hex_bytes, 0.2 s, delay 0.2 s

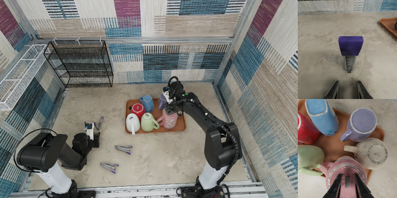R 109 740 537, -16 88 45, 91 -4 41, 23. L -332 868 449, 8 49 87, 100 0 -9, 33. Camera 883, -1 77 64, 100 2 0

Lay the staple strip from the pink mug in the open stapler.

800800800800800800C428097F77FB80280D804A12
